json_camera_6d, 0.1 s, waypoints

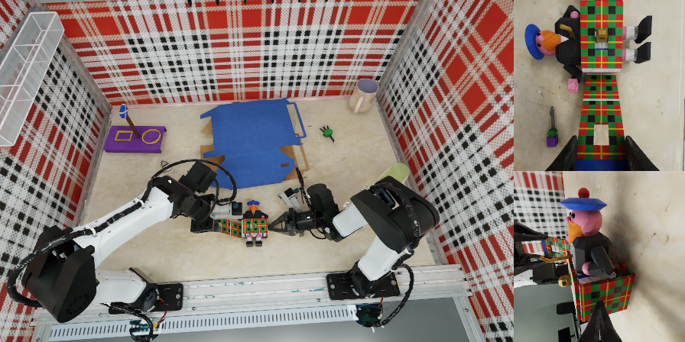R 46 176 864, -92 24 30, 38 43 82, 0. L -116 152 818, 36 46 81, 3 86 -50, 45. Camera 874, 0 -52 -86
{"right": {"position": [0.046, 0.176, 0.864], "rotation": [-0.071, -0.871, 0.486, 0.375, 0.428, 0.822], "gripper": 0.000}, "left": {"position": [-0.116, 0.152, 0.818], "rotation": [0.932, -0.203, -0.302, 0.025, 0.864, -0.503], "gripper": 0.045}}

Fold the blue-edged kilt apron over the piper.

{"right": {"position": [0.042, 0.172, 0.857], "rotation": [-0.100, -0.882, 0.461, 0.343, 0.405, 0.848], "gripper": 0.000}, "left": {"position": [-0.090, 0.140, 0.802], "rotation": [0.997, -0.039, 0.061, 0.065, 0.862, -0.503], "gripper": 0.030}}
